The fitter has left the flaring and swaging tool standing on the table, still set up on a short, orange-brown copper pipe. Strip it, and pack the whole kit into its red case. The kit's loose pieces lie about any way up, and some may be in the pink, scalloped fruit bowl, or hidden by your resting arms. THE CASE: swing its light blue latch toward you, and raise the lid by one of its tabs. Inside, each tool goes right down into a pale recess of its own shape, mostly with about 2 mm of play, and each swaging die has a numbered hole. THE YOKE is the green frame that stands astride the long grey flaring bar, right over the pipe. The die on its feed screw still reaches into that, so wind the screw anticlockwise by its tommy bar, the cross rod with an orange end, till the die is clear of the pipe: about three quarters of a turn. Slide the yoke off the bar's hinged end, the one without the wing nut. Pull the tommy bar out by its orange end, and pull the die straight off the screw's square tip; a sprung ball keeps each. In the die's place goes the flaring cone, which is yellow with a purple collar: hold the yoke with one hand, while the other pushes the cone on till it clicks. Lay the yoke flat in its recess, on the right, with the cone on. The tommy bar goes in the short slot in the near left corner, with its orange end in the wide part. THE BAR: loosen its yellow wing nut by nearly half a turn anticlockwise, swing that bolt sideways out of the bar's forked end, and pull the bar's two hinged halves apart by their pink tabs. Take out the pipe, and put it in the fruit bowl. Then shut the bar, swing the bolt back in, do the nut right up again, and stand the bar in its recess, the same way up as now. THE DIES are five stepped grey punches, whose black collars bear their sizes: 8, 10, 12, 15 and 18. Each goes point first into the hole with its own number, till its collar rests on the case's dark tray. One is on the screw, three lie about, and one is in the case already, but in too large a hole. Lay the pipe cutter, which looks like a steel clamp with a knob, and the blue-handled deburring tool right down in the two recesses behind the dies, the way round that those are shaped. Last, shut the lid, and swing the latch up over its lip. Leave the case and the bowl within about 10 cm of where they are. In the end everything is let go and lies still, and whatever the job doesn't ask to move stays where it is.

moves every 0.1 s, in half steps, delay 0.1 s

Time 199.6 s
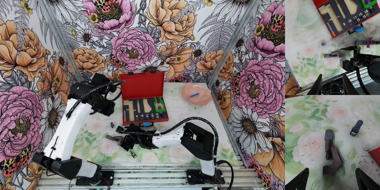C550 R472707337429565528535498594083 L461647348512594531592501461034

hold
hold
hold
hold
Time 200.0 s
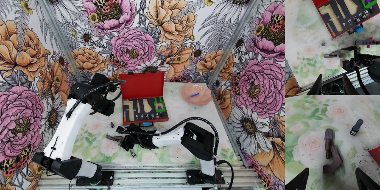C550 R472707336430566527535498594083 L461647348512594532592501461034

R491516505
R483528508502498500500
R479536510
R475544511
R474540513504498498500
R474530513
R477518511506498503500
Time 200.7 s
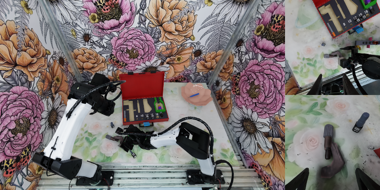C550 R471712337431567527535498594083 L461647348512594532592501461034

R477518511506498503500
R479522512506498503500
R477526511
R479528512
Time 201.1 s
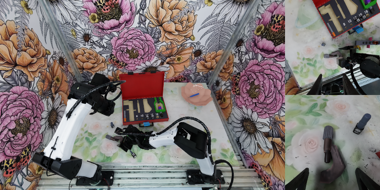C550 R470714338430566527534498594083 L461647348512594532592501461034

R481522510
R483516510
R485512508
R485512508
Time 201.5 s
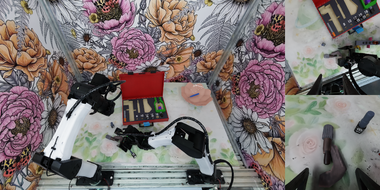C550 R469715338430566527534498594083 L461647348512594532592501461034

R487514509
R487514509
R491512507
R496508504
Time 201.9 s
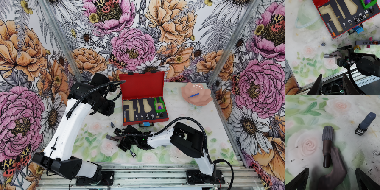C550 R468716338430566527534497594083 L461647348512594532592501461034

R496500504
R498498504
hold
hold
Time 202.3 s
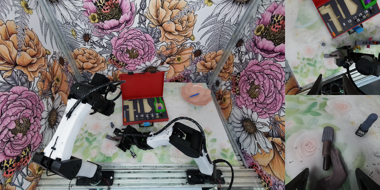C550 R467716339429565527533496594083 L461647348512594532592501461034

R502504500
R502504498
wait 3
R502502498500500498460
R502502498500500498460
R502502498500500498460
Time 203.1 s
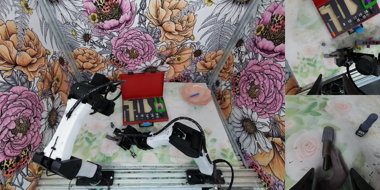C550 R467717339429565528533496594057 L461647348512594532592501461034

R502502498498500500460
R502502498498500500460
R502502498498500498460
hold
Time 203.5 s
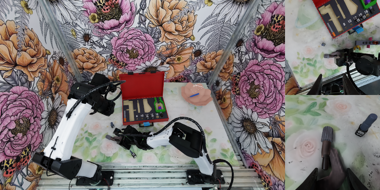C550 R467717339429565528533496594051 L461647348512594532592501461034

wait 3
R510492497497502494490
R519484496495502487490
R531440514497512490490
R543398529497520492490
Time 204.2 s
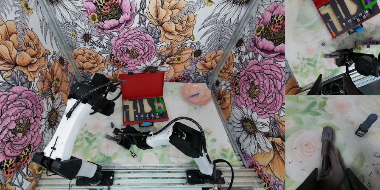C550 R467716339431567527533496594051 L461647348512594532592501461034

R552360558502532500490
R545326582507542513490
R555336615512556519490
R572366631512566521490
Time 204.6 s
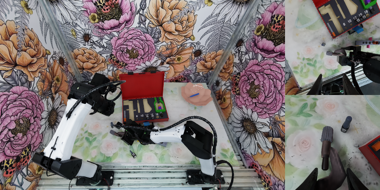C550 R475703344439572534544495589051 L461647348512594532592501461034

R589414637510572515490
R599444636507574513490
R599448636509574513490
R595442638512574517490
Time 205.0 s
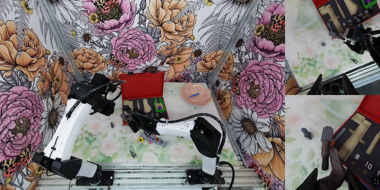C550 R488697363454571553571494570051 L461647348512594532592501461034

R585444640516574520490
R580454644518574522490
R572496631516566518490
R570536615513558514490
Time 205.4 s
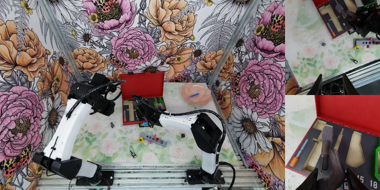C550 R502694382472568568591496542051 L461647348512594532592501461034

R555548583509546511490
R539536563511534511490
R521502549517526514490
R514484540519520514490
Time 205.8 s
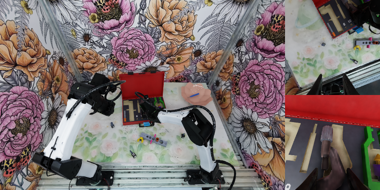C550 R512706392488570571597495522051 L461647348512594532592501461034

R509480531515514512490
R507480525513512510490
R505478523513510510490
R505478523513510510490
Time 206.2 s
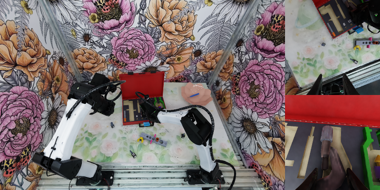C550 R512707394488568572598496519051 L461647348512594532592501461034

R505478523513510508490
R506480521513508508490
R506482519511508505490
R505488513507506505490
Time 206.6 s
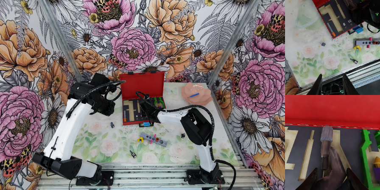C550 R512706395488566574598498517051 L461647348512594532592501461034

R503492506506504503490
R502496502
hold
hold
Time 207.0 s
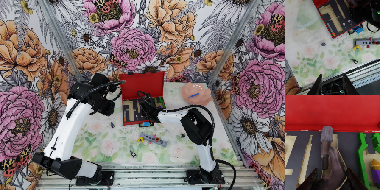C550 R513705397489563577599499515051 L461647348512594532592501461034

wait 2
R502504500498500500490
R506508503496502502490
R506508503
R508512503
R508518501494504499490
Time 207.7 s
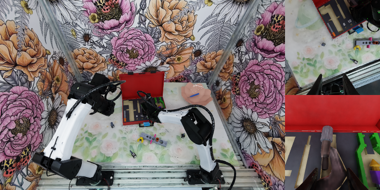C550 R514705397490563577599499513051 L461647348512594532592501461034

R504518498
R502516498
R500514498
R500512498
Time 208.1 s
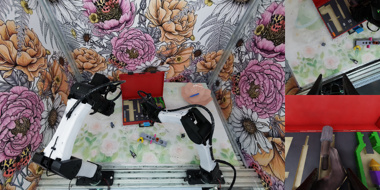C550 R514705398491564577599500512051 L461647348512594532592501461034

R500510498
R500510498
R500508498
hold
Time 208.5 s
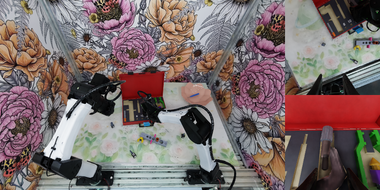C550 R515707397491565576599499512051 L461647348512594532592501461034

R496496502
R496492504
R496494504
hold
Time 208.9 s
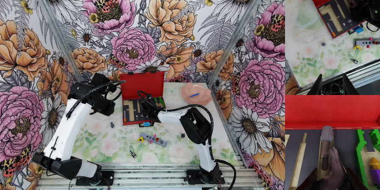C550 R514707397492565575599499512051 L461647348512594532592501461034

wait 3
R498504500
R500506500
R498508500
R498510500
R498510500
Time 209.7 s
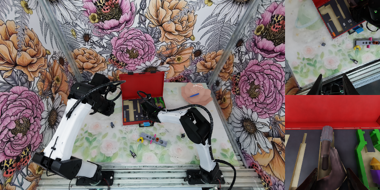C550 R514707397492566575599499512051 L461647348512594532592501461034

R498510500
R498508500
R498510502
R498508500
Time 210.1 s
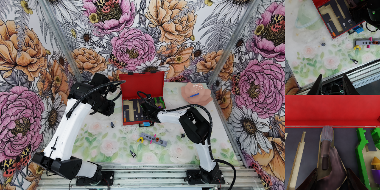C550 R514708397492566575599498512051 L461647348512594532592501461034

R498508500
R500506500
R500504500
R500506498
R500506498
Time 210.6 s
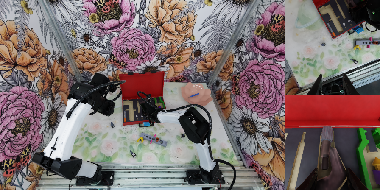C550 R514709397492566575599499512051 L461647348512594532592501461034

R500506498
R500506498
R500506498
R502504498
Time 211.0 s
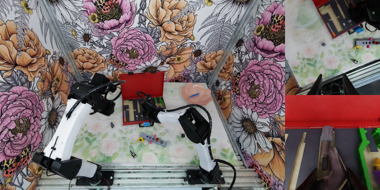C550 R514709398491565576599499512051 L461647348512594532592501461034

R500504498
hold
hold
hold
R500500498500500500514
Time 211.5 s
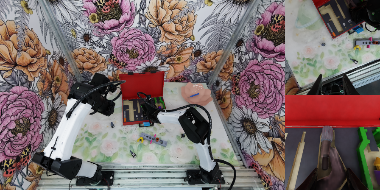C550 R514709397491565575599499512051 L461647348512594532592501461034

R500500498500500500512
R500500500500500500511
R504504496
R505506494
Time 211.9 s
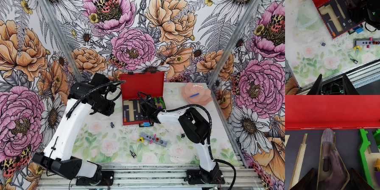C550 R514709398491564576599501512062 L461647348512594532592501461034

R505506494
R505506494
R505506494
R504504496
R502504496
R502502498
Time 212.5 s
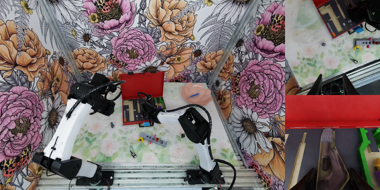C550 R514709398491564576599500512062 L461647348512594532592501461034

hold
hold
hold
hold
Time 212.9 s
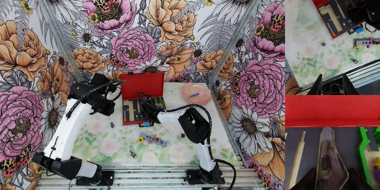C550 R514710397491565575599500512062 L461647348512594532592501461034

R506488487496500498500
R511476475493500493500
R531434475492508497500
R548392485494514501500
R567354510501526512500
R581332533506534521500
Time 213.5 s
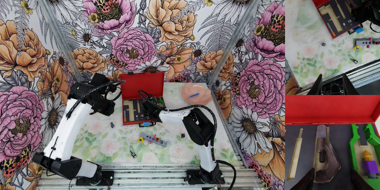C550 R518704394495569572600498509062 L461647348512594532592501461034

R611354553507546525500
R627390555503552527500
R639440550497556526472
R643468548495558526472
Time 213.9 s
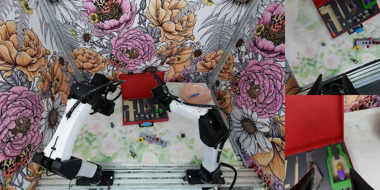C550 R536684403504567574598511485055 L461647348512594532592501461034

R644478547495558526485
R639480548497558528500
R635484552499556528500
R633498553497556528500
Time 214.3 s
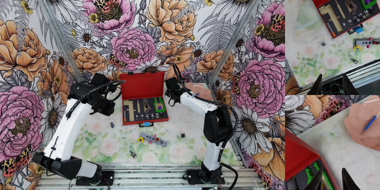C550 R561680412520570569586521454034 L461647348512594532592501461034

R632510559497556530500
R629512565499556530500
R622534564501552528500
R612556559503548527500
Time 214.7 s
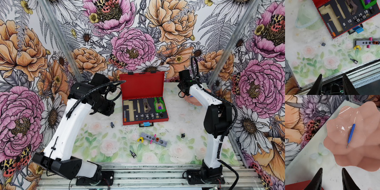C550 R585680423531573561563532429034 L461647348512594532592501461034

R593594547500540522500
R580616541498532520500
R554610536496522514500
R536590536501514508500
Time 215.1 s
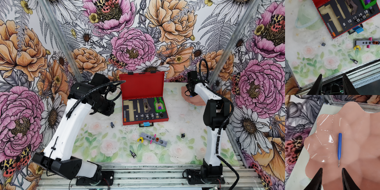C550 R604696429537578550542534416034 L461647348512594532592501461034

R514540534507506505500
R499506530510500503500
R493486525512498503500
R493484523510498501500
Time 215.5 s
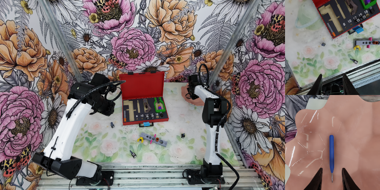C550 R608706430538580546536533413034 L461647348512594532592501461034

R496488520508498501500
R496490518506498501500
R496492514
R497498510
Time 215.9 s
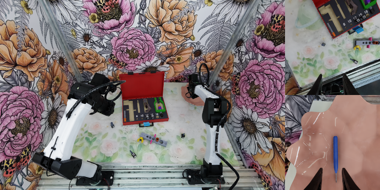C550 R607704432537579549537536414034 L461647348512594532592501461034

R498506504
R498508500
R498508498
hold
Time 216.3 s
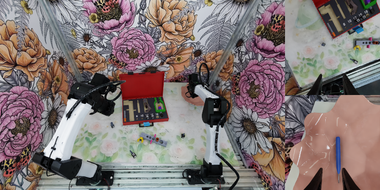C550 R607704433537579550537537415034 L461647348512594532592501461034

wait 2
R496520500488498497493
R494536499478498496493
R496536498478498496500
R498540484473496493500
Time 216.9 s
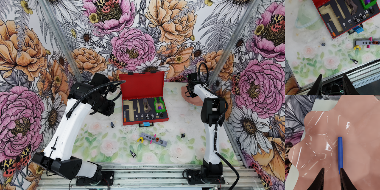C550 R607706435537580548537535414028 L461647348512594532592501461034

R501534476473496493500
R502526482475498493500
R504518482481498494500
R506518483483498494500
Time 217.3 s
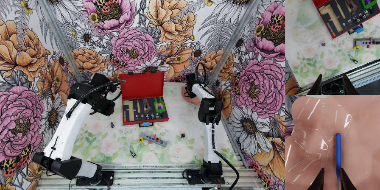C550 R606711435536583541538527412028 L461647348512594532592501461034

R510518483487500494500
R513516491491500495500
R515516492493500495500
R517516494493502495500
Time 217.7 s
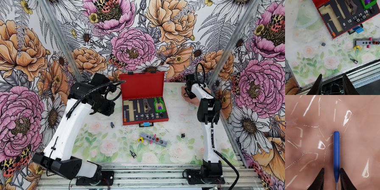C550 R606714435536585538539523411028 L461647348512594532592501461034

R517510494494502495500
R515506494494502495500
R513502491494500495500
R511500491496500496500
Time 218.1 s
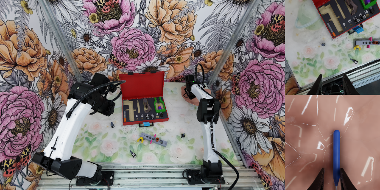C550 R606715435537585538539523411028 L461647348512594532592501461034

R511500491496500496500
R511500491496502496500
R511500491496502496500
R509500491496502496500
